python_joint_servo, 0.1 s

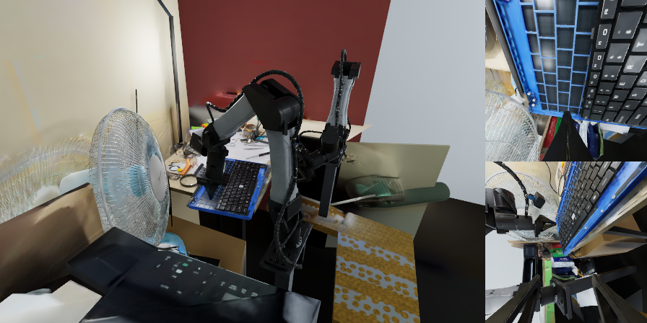R joints 94 98 27 39 46 100, 95 56 69, 67 64 -37, -9 -43 -90, 74. L joints -15 97 55 -40 -5 59, 301 242 24, 15 5 -99, -95 -27 -16, 0. Camera -159 897 606, 40 -77 -49, -89 -46 0
right.servo_j([1.641, 1.707, 0.479, 0.673, 0.801, 1.741])
right.gripper.move(0.074)
left.servo_j([-0.263, 1.699, 0.964, -0.702, -0.082, 1.036])
left.gripper.move(0.000)

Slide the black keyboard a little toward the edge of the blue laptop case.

right.servo_j([1.679, 1.866, 0.545, 0.926, 0.898, 1.761])
